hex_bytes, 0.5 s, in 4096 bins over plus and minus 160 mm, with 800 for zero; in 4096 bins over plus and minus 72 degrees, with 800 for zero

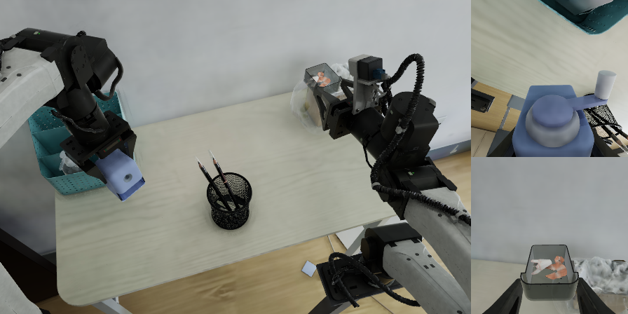R 182 507 474, -42 12 90, 91 2 42, 55. L -220 570 339, 15 98 -15, 67 1 74, 57. Camera 740, 0 84 54, 100 0 0

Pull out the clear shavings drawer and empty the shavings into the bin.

684BA199B74879B84C885800800800800800800843
